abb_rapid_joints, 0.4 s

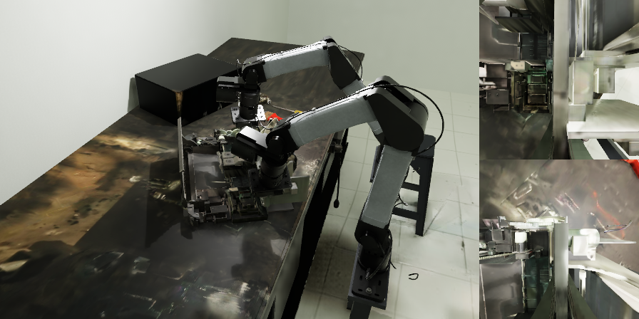R joints 19 130 115 -71 19 78, 451 -136 90, 17 -29 -94, -87 -50 0, 13. L joints -5 86 53 -42 21 51, 292 144 81, 20 -38 -90, -86 -51 2, 12. Camera 57 946 736, 30 -78 -55, -93 -36 0
T_ROB_R: MoveAbsJ [18.7,129.5,114.6,-70.8,19.4,78.0], vmax, fine, tool0;
T_ROB_R: g_MoveTo 12.9;
T_ROB_L: MoveAbsJ [-4.8,86.1,52.8,-41.9,21.0,51.1], vmax, fine, tool0;
T_ROB_L: g_MoveTo 12.0;

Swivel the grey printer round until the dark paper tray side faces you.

T_ROB_R: MoveAbsJ [20.4,129.5,119.9,-68.9,19.9,72.7], vmax, fine, tool0;
T_ROB_R: g_MoveTo 0.0;
T_ROB_L: MoveAbsJ [-9.9,76.0,49.2,-38.5,18.9,41.4], vmax, fine, tool0;
T_ROB_L: g_MoveTo 0.0;
